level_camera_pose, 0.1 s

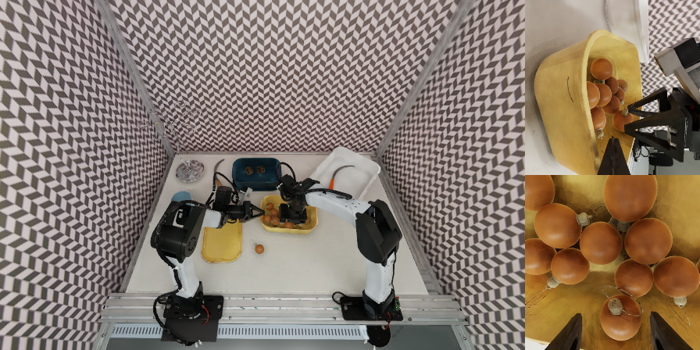R 103 814 408, -15 99 2, 99 15 0, 55. L -6 806 447, 94 31 16, 34 -92 -17, 0. Camera 882, 0 78 63, 100 0 0
R526704352485599502599515500055 L499701362594531516534408483000

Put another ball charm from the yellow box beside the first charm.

R526707351487599500599513499053 L498704361592535515537408486000
